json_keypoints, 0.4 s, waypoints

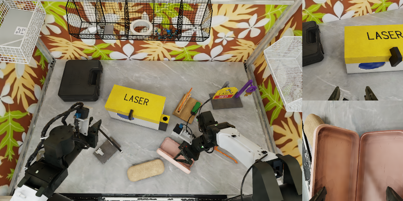R 213 -130 51, -20 66 -72, 71 -41 -57, 77. L 297 199 208, 83 -27 -49, -31 -95 0, 32. Camera 66 -2 834, 46 -1 -89, 1 -100 1
{"right": {"points": [236.6, -209.2, 137.5, 178.1, -110.3, 78.0, 247.2, -149.7, 23.1]}, "left": {"points": [197.6, 231.4, 266.3, 289.0, 173.8, 207.9, 305.4, 223.5, 208.1]}}

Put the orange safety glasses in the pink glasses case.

{"right": {"points": [258.7, -220.0, 200.6, 207.3, -123.8, 134.7, 270.7, -159.4, 89.1]}, "left": {"points": [197.5, 231.3, 266.2, 289.0, 173.9, 207.7, 305.3, 223.4, 207.8]}}
